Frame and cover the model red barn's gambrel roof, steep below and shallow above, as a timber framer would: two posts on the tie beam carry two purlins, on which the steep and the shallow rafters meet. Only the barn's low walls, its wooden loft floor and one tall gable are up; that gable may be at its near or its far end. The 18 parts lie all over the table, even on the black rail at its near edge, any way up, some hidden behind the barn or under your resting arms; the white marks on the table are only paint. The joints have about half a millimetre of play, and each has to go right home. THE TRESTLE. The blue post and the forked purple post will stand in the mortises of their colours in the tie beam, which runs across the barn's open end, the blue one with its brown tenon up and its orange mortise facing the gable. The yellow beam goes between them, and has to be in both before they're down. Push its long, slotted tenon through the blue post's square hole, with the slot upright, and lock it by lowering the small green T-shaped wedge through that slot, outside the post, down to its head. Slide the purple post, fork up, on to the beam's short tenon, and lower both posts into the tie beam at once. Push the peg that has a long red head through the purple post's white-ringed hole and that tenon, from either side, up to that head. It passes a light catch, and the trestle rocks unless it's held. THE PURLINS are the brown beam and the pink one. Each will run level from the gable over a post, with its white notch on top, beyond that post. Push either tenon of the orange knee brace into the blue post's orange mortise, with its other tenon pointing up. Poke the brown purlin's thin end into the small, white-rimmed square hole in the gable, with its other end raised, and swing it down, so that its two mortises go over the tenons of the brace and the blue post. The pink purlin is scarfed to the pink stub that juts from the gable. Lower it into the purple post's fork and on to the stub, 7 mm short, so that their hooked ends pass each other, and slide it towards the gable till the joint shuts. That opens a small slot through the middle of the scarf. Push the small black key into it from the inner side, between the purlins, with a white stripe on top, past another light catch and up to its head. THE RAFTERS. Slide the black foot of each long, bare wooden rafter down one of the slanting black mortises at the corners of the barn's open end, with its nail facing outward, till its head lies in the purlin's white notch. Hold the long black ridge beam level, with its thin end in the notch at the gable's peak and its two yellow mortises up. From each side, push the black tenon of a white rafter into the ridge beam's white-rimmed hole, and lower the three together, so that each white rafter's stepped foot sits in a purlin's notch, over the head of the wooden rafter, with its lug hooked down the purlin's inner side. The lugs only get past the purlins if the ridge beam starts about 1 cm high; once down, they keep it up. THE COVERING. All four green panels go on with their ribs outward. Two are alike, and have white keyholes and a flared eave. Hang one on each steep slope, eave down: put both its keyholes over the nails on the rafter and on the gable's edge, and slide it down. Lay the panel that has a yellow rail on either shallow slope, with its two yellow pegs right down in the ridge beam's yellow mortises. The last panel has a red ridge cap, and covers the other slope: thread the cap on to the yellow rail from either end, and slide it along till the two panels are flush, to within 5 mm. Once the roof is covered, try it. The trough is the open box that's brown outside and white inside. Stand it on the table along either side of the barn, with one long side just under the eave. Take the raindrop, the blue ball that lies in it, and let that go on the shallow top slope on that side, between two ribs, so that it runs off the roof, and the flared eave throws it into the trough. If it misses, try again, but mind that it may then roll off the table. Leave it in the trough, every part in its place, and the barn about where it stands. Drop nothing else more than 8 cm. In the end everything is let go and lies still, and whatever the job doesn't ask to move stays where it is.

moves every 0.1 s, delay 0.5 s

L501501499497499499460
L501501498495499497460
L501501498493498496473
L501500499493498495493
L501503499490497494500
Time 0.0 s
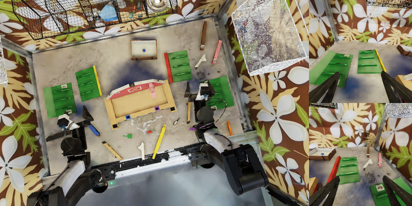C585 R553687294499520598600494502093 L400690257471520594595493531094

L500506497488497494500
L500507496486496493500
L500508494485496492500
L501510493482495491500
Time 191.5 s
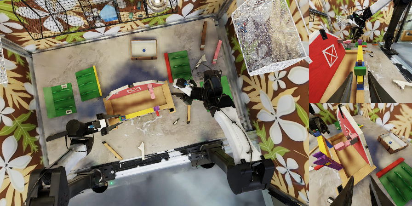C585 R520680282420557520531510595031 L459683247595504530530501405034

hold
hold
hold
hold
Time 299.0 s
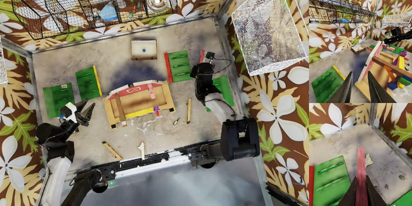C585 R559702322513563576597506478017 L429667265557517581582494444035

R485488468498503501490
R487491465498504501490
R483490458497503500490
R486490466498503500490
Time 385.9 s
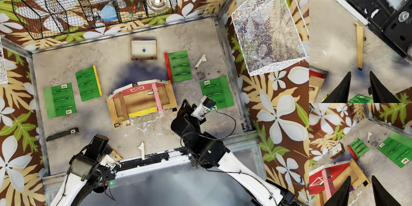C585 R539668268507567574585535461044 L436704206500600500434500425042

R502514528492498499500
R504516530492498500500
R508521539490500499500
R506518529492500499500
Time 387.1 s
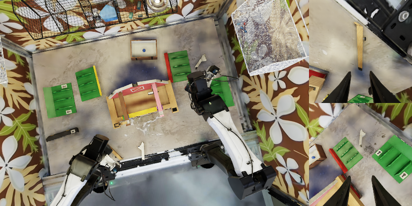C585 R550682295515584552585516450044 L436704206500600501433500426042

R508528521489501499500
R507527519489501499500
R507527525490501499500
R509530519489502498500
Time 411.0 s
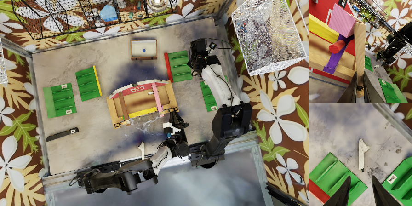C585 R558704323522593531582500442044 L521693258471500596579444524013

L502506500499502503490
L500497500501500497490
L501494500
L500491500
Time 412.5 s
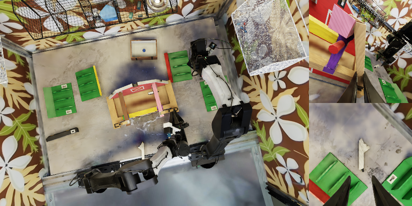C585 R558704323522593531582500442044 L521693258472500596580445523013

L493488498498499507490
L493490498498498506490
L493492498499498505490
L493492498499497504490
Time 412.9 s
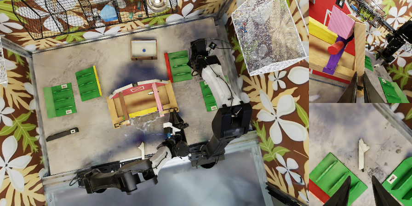C585 R558704323522593531582500442044 L522693258474499597582446522013

L493492498499497503490
L493493498499497502490
L493493498499497502490
L493493498499497501490
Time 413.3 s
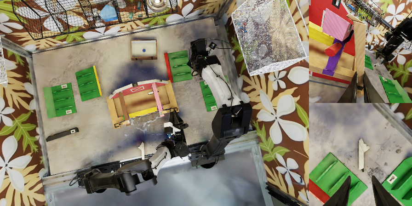C585 R558704323522593531582500442044 L522693258476499597584450520013

L493493498499497501490
L494493498500497501490
L496494499
L499494500
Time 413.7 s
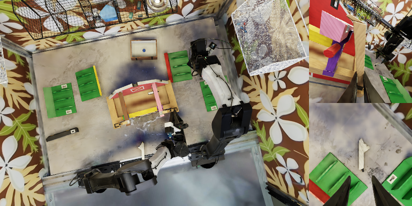C585 R558704323522593531582500442044 L522693258476499597585452520013

L500494500501500496490
L502495501502501495490
L503495501502502495490
L503495501502502496490
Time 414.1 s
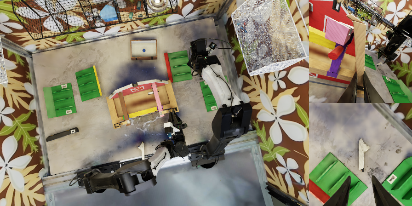C585 R558704323522593531582500442044 L520693258474500597587456523013

L504495501502502496490
L504496501501502497490
L504497501
L504497501
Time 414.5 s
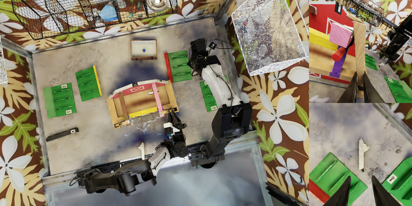C585 R558704323522593531582500442044 L519692257472500596587457526013

L503496501
L502496501
L501496500
L501495500
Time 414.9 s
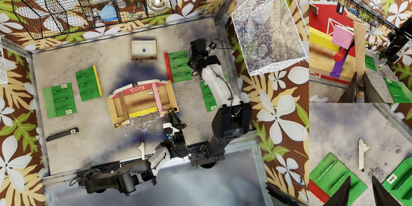C585 R558704323522593531582500442044 L519692257472500596586455525013

L500495500
L500495500
L500497500
hold
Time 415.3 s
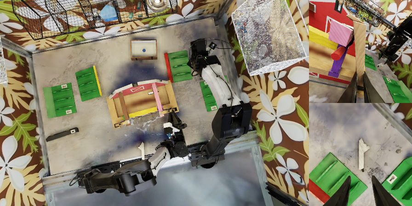C585 R558704323522593531582500442044 L519693258473500596586455524013

hold
hold
L500501501
L500502501
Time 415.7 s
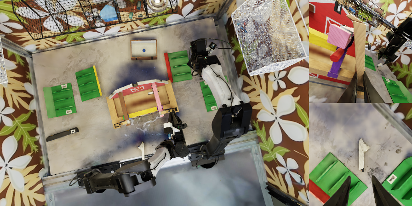C585 R558704323522593531582500442044 L520691258473500596586454524013

L501504501
L502505501
L503506501
L503507501
L503508501
L503511501
L503512501
L503514501
L502515501
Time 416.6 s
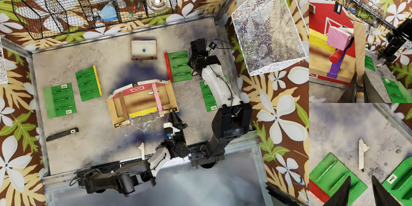C585 R558704323522593531582500442044 L520691258473500596585453524013

L502517500498499503490
L501518500498499503490
L501517500498499503490
L500515500499499503490
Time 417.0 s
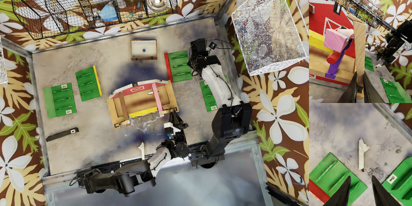C585 R558704323522593531582500442044 L521690258473499596585452523013

L500514500
L499513500
L498511500499499503490
L498506500
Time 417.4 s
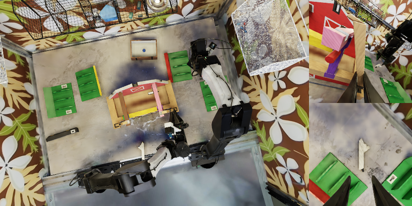C585 R558704323522593531582500442044 L521690258473500596585452523013

L499505500
L499504500
L499504500
L499504500
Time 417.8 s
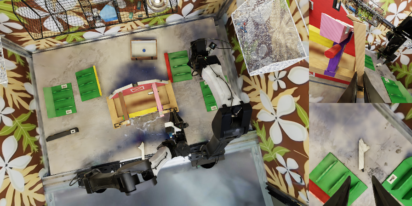C585 R558704323522593531582500442044 L521693258473500596585453524013

L500504499
L500504499
L500504500
L499504500
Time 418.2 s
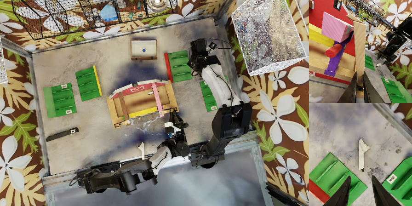C585 R558704323522593531582500442044 L521693258473500596584452524013

L500504500
L500504500
L500504500
L500504500
L500500500500500500490
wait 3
L499500500
L498499499
L497499499
L496499498
L495500499
L494500498
L494500498
L494500498
L494501498
L495502498
L495502498
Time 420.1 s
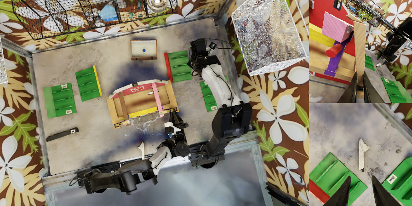C585 R558704323522593531582500442044 L521693258473500596584451523013

L495503499
L495503499
L495503498
L496503498
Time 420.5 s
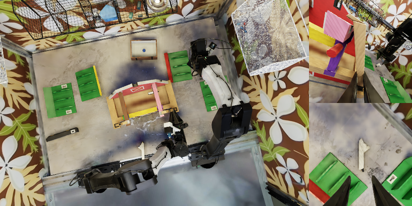C585 R558704323522593531582500442044 L521693258474499597584450522013

L496503498
L495503499
L496503499
L496502499499498502490
L496502498499498502490
L499498499500499501490
L501494500501501499490
L501493501
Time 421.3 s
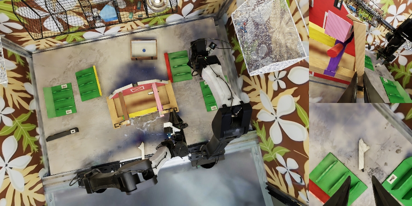C585 R558704323522593531582500442044 L521693258474499597584450522013

L501491501
L497491500499499501490
L495491498498499503490
L493490498497498504490
L493490498498498503490
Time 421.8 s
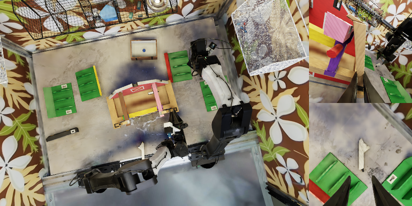C585 R558704323522593531582500442044 L521693258474499597584451522013

L495488499
L496490499
L496491499501498498490
L497492499501498498490
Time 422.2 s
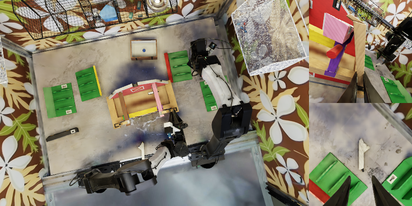C585 R558704323522593531582500442044 L520693258474500597586453522013

L498493499501498498490
L498494499501498497490
L498495499501497497490
L498495499501497497490
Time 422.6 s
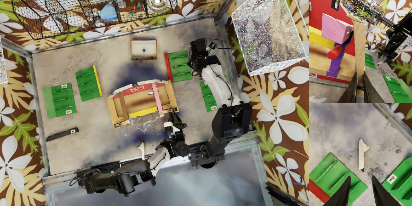C585 R558704323522593531582500442044 L520693258475500597587456523013

L498495499501497496490
L498495500501497496490
L498495500501497496490
L498495500501497496490
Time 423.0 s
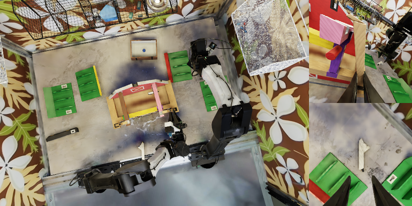C585 R558704323522593531582500442044 L520693258475500597588458522013

L498495500501497496490
L498495500501498497490
L498495500501498497490
L499495500501499497490
L499495500
L500496500
L500496500
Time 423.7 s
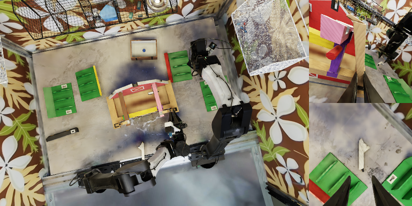C585 R558704323522593531582500442044 L520693258474500597587457524013

L501496500
L501497500
L501497500
L501497500
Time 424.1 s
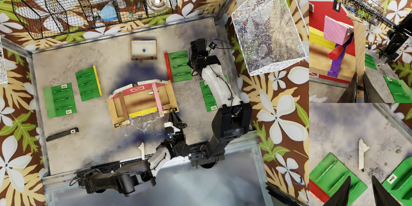C585 R558704323522593531582500442044 L520693258473501596587456524013

L501497500
L501497500
L501498501
L502498501
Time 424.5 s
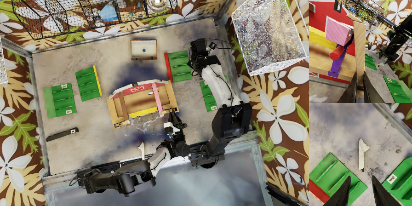C585 R558704323522593531582500442044 L520693258472500596586456525013

L502498501
L503498500
L503498500
L502498500
L501498501
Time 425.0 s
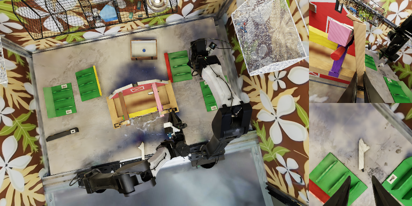C585 R558704323522593531582500442044 L519693258472500596586455525013

L502498501
L503497501
L504498501
L504498501
L505499501
L505499501
L505500502
L505501502
L505502502
L505503502
L505504502
L505505502500502500490
L505505501
L505506501
L504505501
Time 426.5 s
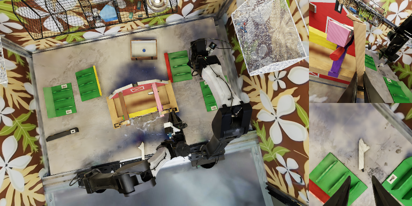C585 R558704323522593531582500442044 L520692258472500596586455525013

L504505501
L503505501
L503505501
L501505501
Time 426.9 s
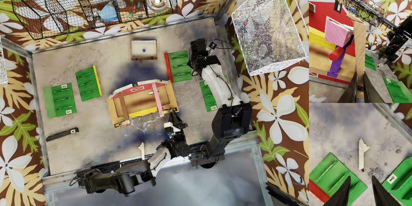C585 R558704323522593531582500442044 L520692258472500596586455525013

L501504500
L501503500
L501503500
L501503500
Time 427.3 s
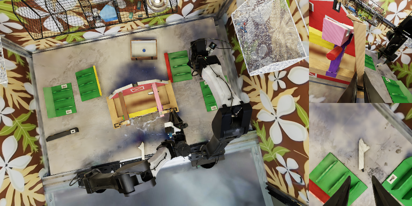C585 R558704323522593531582500442044 L521692258473500596586454524013

L501503500
L501503500
L501503500
L500503501
L501503500
L500500500500500500490
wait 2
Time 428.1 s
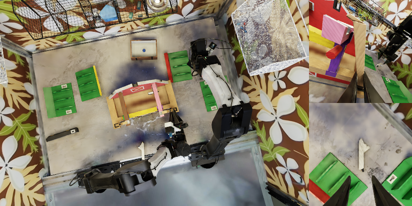C585 R558704323522593531582500442044 L521693258473500596585454525013

hold
L500497500
L500495499
L498495498
L497495498
L496495498
L497495498
L497495498
L497495498
L497495498
L497494499
L497491499
L497491499
L497491499
L497492499
L498492499
L498492499
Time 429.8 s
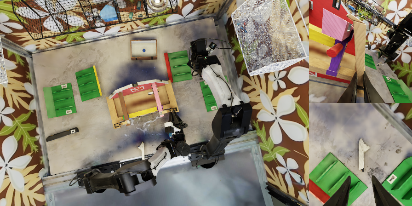C585 R558704323522593531582500442044 L521694258474500597586455524013

L499494499
L500498499
L501500500
hold
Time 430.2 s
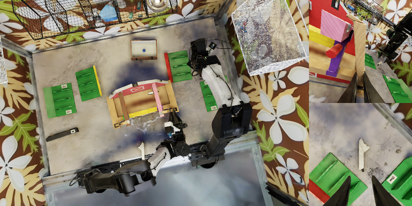C585 R558704323522593531582500442044 L520693258474501597587456523013

hold
hold
L501502500
L501503500
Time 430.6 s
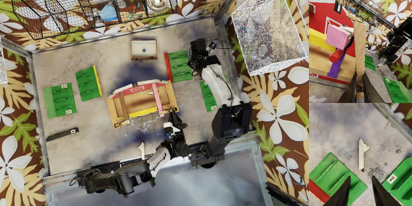C585 R558704323522593531582500442044 L520691258473500596585454525013

L501504500
L501505500499500500490
L501506500
L501506501
L502504501
L502503501
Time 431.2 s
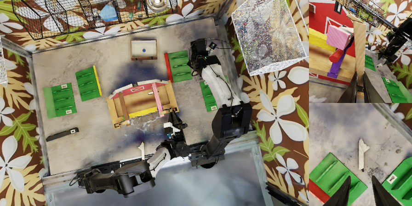C585 R558704323522593531582500442044 L520691258473500596585454524013

L502502501
L502502501
L502502501
L502502501
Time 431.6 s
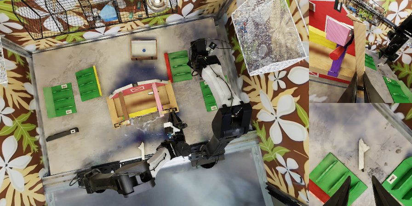C585 R558704323522593531582500442044 L520693258473501596586455525013

L502502501
L501502500
L501502500
L500502500
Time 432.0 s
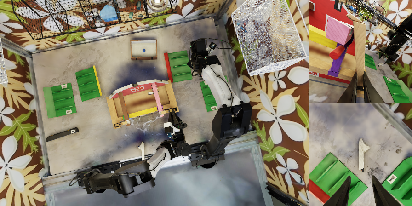C585 R558704323522593531582500442044 L520693258473501596586455525013

L500502500
L500502500
hold
hold
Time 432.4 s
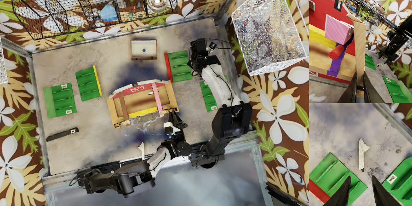C585 R558704323522593531582500442044 L520693258473501596585454525013

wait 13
L500502500
L501502500500500499490
L501502500
L501503500
L501503500
L502504500
L502504500
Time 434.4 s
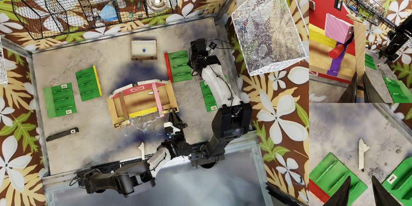C585 R558704323522593531582500442044 L520693258473501596585454525013

L502504500
L501503500
hold
hold
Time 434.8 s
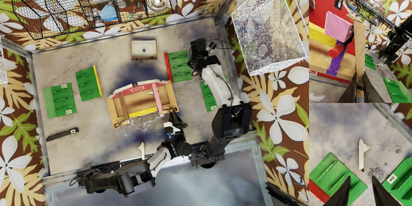C585 R558704323522593531582500442044 L520693258473501596584453525013

hold
hold
hold
L501501500500501500490
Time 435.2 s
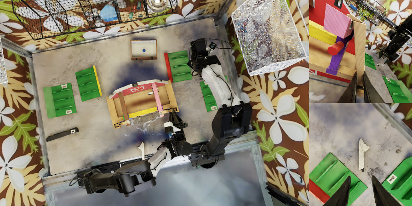C585 R558704323522593531582500442044 L521694258472501596585453525013

L501502500
L501503500500501499490
L501504500501501498490
L501504501
L502505501
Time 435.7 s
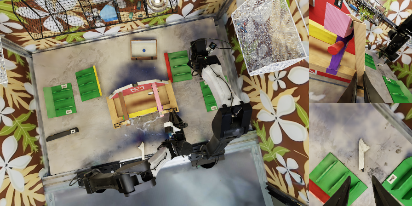C585 R558704323522593531582500442044 L521694258472501596584452525013

L502506501501501498490
L502506501
L502506501
L502504501
L501503501
L501502501
L501502501
